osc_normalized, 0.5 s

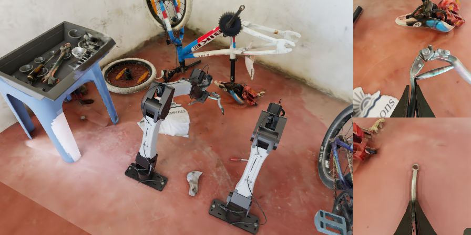R 560 -234 19, 69 -2 -73, -14 -98 -10, 7. L 515 136 119, 65 -13 -75, -27 -96 -7, 12. Camera -431 -162 983, 62 30 -72, 43 -90 -1

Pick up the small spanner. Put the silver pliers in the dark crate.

[-0.047, 0.078, 0.099, 0.054, -0.058, 0.030, 1.00, -0.090, 0.116, 0.212, 0.045, -0.029, 0.087, 1.00]
